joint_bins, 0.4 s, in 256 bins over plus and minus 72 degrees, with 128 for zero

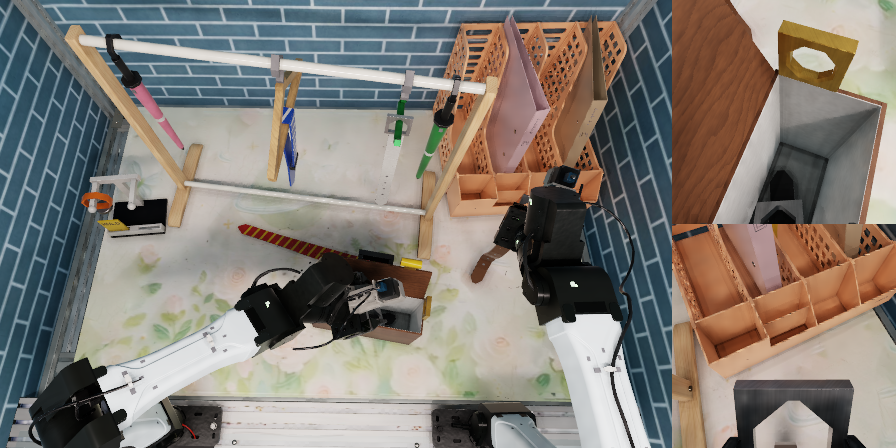R joints 3 71 67 -42 18 16, 345 -343 265, 69 -28 -67, -37 -93 1, 41. L joints -55 92 64 -15 20 15, 208 -90 166, 13 -75 -65, -98 -18 2, 55. Camera 53 -17 922, 38 0 -92, 1 -100 0

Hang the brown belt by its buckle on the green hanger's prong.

145 128 143 130 139 127 0 131 120 135 111 133 132 156
